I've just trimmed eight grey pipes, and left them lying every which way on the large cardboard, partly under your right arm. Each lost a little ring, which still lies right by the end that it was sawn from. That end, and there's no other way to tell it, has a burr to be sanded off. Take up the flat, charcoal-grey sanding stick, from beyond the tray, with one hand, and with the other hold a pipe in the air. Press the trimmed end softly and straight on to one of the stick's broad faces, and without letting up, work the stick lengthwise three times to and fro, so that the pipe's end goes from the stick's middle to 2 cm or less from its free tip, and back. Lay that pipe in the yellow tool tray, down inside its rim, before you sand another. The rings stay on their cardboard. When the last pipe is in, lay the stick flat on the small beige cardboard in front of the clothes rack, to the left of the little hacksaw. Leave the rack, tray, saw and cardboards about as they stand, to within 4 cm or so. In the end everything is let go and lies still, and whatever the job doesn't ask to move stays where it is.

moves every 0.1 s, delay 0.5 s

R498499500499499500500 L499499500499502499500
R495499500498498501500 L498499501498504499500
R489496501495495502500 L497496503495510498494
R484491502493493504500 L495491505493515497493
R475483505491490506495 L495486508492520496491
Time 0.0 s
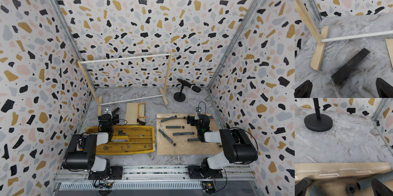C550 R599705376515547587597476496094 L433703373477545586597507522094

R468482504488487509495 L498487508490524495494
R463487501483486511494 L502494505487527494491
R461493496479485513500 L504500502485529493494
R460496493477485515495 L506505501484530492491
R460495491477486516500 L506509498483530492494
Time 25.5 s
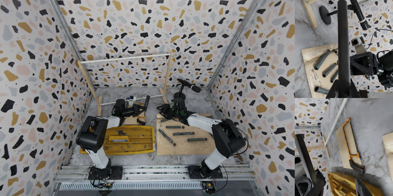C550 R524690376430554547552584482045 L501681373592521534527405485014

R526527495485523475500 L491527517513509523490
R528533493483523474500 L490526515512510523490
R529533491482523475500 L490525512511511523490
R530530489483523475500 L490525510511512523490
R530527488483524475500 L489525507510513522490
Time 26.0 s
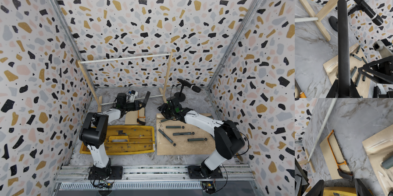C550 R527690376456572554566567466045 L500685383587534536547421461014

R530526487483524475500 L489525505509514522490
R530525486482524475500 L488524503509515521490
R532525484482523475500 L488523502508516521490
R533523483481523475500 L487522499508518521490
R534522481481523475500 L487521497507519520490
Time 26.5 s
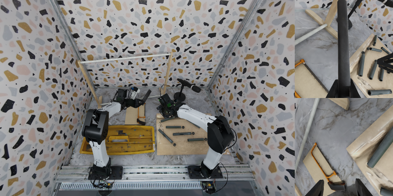C550 R530693377484586549568545443045 L496688391581547535558446439014

R533520480481522476500 L486521494506520519490
R533518478481521477500 L487521491505520519490
R530515478484516479500 L487520489504521518490
R529513479486513481500 L487519487504522518490
R527511480489508484500 L486517486503523516490
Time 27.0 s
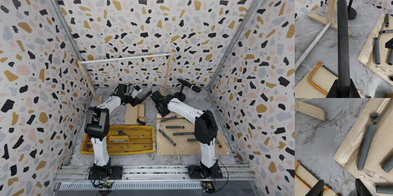C550 R533696377511593535558523422045 L492689395574559532555474420014

R524509484491506486500 L485517484502523516490
R521509486493504487500 L485516481501524515490
R518509489494503488500 L486516479500525514490
R517510490494502489500 L486514476500526513490
R517510491494502489500 L486513475499526512490
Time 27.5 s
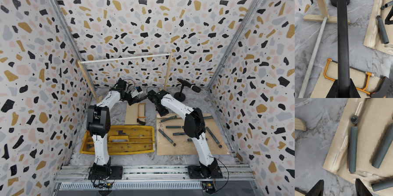C550 R535698376526595519544506410045 L486689396568569525537498407014

R515509491495501490500 L485512473498527511490
R511505493496500493500 L486511473497526510490
R507500495498500496500 L489513475495520507490
R504499497 L491513474493517506490
R502500498 L493512476492515505490
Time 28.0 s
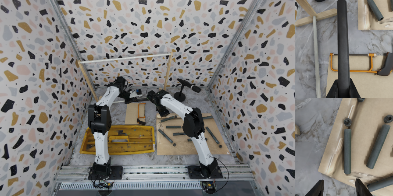C550 R537699374531594516541501409045 L481688395562577517508516402014

L493510479492514504490
L494511481492510503490
L494512480491509503490
L494511480491510503490
L495510481491508503490
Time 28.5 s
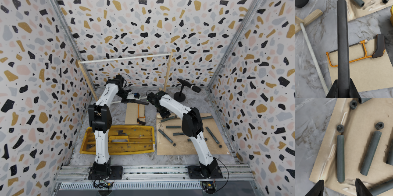C550 R540700372538592512540495409045 L476686392557582509480524405014

L496510483490507502490
L496512483489505502490
L497512485489503501490
L498513485489502501490
L498513486489501501490
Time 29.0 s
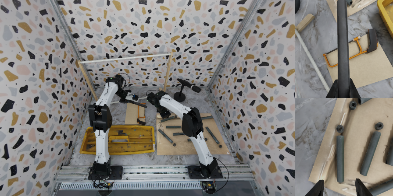C550 R540700372538592512540495409045 L474685390555584504466526410014

L499513487489500501490
L499511488490499501490
L499506491493499501490
L500501493496499500490
L500499496
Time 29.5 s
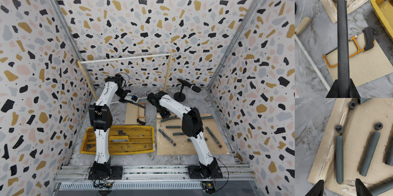C550 R541701372539592511540494409045 L474685389554584501461527412014

hold
hold
hold
hold
R500504500
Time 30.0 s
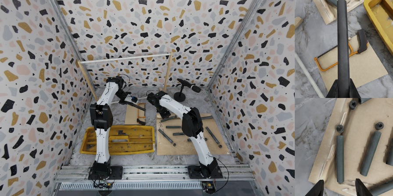C550 R540701372538592512540495409045 L473688386553585494460519410014

R502509501
R505522503
R506532506501499501500
R506537509
R504536512503499503500
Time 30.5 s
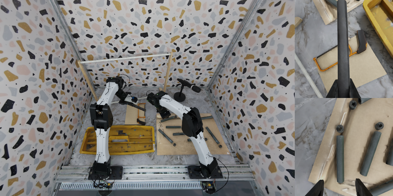C550 R540701372538592512540495409045 L473688386553585494460518410014

R500530513504499503500
R498528511503499503500
R498523509502499502500
R499521506
R501517504
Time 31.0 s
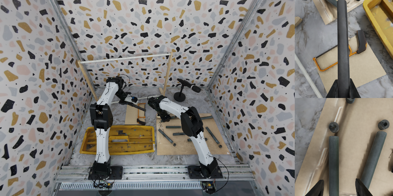C550 R543712371540591509541491409045 L473688386553585494461518410014

R502514503
R502511502
R503510501
R503509501
R503509501
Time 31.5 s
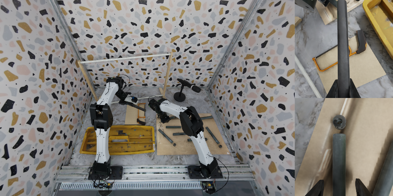C550 R543719373537592513542496409045 L473688385553585493461518410014

R503508500
R502504501
R501502501500500500460
R501502501500500500460
R501502499499500499474
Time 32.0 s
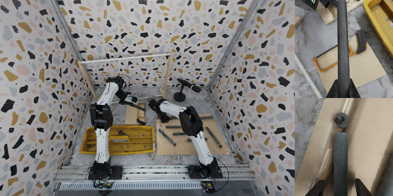C550 R543721374537592513542496409045 L473688386553585494461518410014

R501502498499500499482
R501502498499500499482
R501502498499500499482
R501496498
R501491498
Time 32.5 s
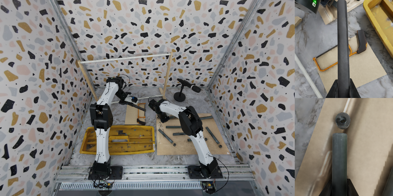C550 R543722374537592514542496409019 L473688386553585494461518410014

R501476498
R501461498
R499460500
R493454497505499503490
R489450492508497504490
R487448492509496505490
R477447487516494508490
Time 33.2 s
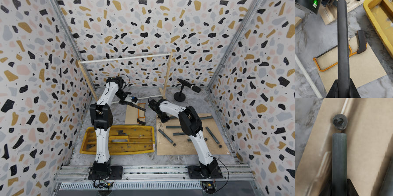C550 R544720374539592511542494409019 L473688386553584494461518410014

R469452480520491509490
R472463483519493508490
R467464488523493510490
R465464492527493512490
R474466495524496511490
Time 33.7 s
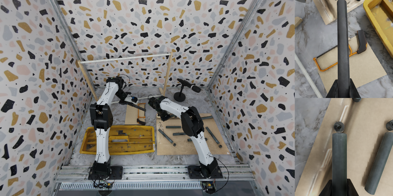C550 R542711372538592513543495410019 L473688386553584494461518410014

R468460495526495513490
R463458494529494515490
R471462495525495513490
R467461491526494514490
R463459492527494515490
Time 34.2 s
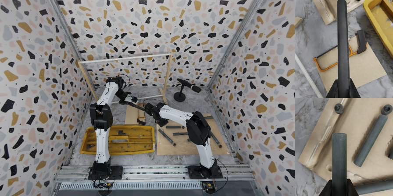C550 R534707362531591527554507416019 L473688386553584494461518410014

R471462495524496514490
R467460491525495515490 L504500498500502500490
R464458489527494517490 L509500497500503500490
R471460493524496516490 L509500497
R466460489525495517490 L520500492499506500490
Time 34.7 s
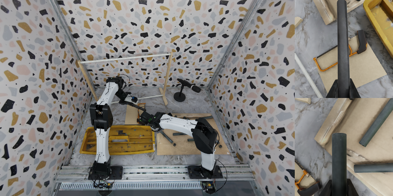C550 R524702354519585549563528427019 L473688386553584494461518410014

R463459488527495519490 L533500487499509500490
R471461492523497517490 L531500488500509500490
R471462490522496518490 L535500485500510500490
R472461493521496519490 L533500484499510500490
R474463492521496518490 L534500483500510501490
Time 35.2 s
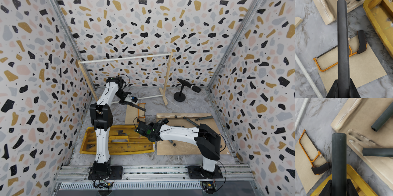C550 R514700346506575566568545442019 L474688386553584494460518410014

R477463494518497516490 L527500486500508501490
R480463497516498516490 L524500486500507501490
R486466501515499515490 L519500489500506500490
R491470502513499513490 L516500490500505500490
R491470501512499512490 L515500491500505500490
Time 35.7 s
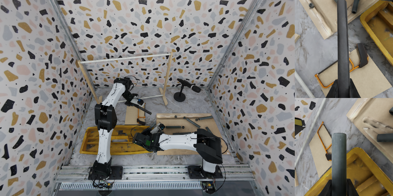C550 R506699342495563577568559457019 L485688381552584488451518415014

R490468500511498513490 L515500490500505500490
R490467500510499513490 L514500491500505500490
R494469501509499512490 L512500492500504500490
R495468504508500512490 L510500493500503500490
R498469505507501511490 L510500493500503500490
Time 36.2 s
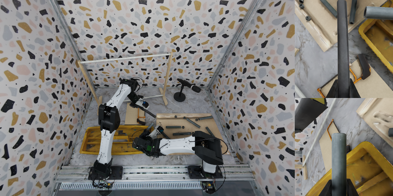C550 R502699340487553584567567468019 L494688377551584483443518420014

R499468506507501511490 L510500493500503500490
R498468504507501511490 L509500495500503500490
R498468504506501511490 L506500496
R496467504506501511490 L505500498
R496467503506501512490 L504500498
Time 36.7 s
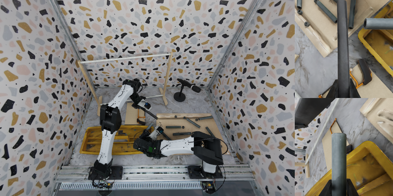C550 R501700340484550585567569472019 L497688374550584481440518422014

R496467503506501512490 L504500498
R496467502505502511490 L504500498
R496470503505502510490 L504500498
R497478502504502507490 L503500499
R497488501502501505490
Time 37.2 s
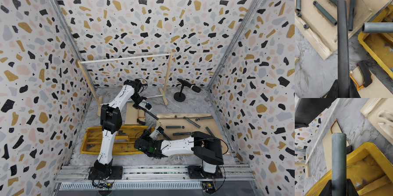C550 R502701341483549586567570474019 L499688374550584481439518423014

R497495500
R497498500
R498498499 L499502500
R498498499 L500502500
R498499499 L500502500
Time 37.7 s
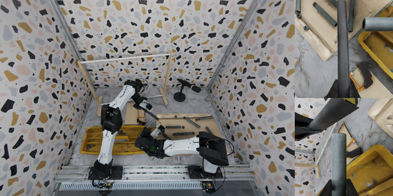C550 R501693341480543588560576476019 L500687373550584480438519423014

L500503500
L500503500
L500503500
L500503500
R502499502500500499490 L506503495499502501490
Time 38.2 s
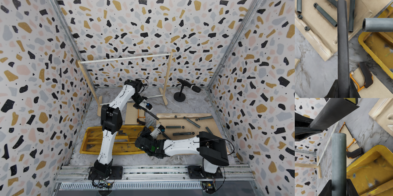C550 R501693342480543588560577476019 L500687373550584481438519423014

R504499504501500498490 L513503491499504501490
R508497507 L522503484499507501490
R511496510502500497490 L528503479500509500490
R515497514502500497490 L524503480500508500490
R517501514501500496490 L519503484500507500490
